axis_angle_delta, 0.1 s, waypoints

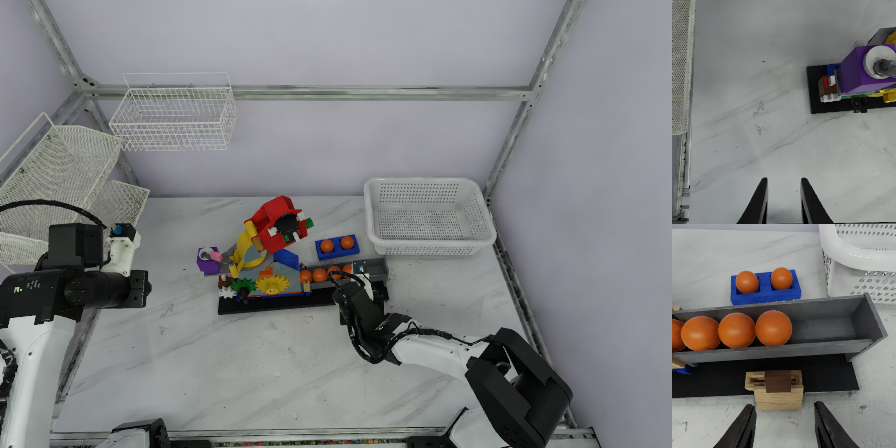R 330 -112 92, 80 4 -60, 6 -100 2, 41. L 249 324 267, 52 -1 -85, 0 -100 1, 21. Camera -120 -41 891, 65 -2 -76, -2 -100 1

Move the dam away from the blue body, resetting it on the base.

right position: 0.8 0.6 -1.5; rotation: 0.29 0.93 0.23 5.1; gripper: 4.2
left position: 0.0 0.0 0.0; rotation: -0.14 -0.02 -0.99 0.9; gripper: 2.1
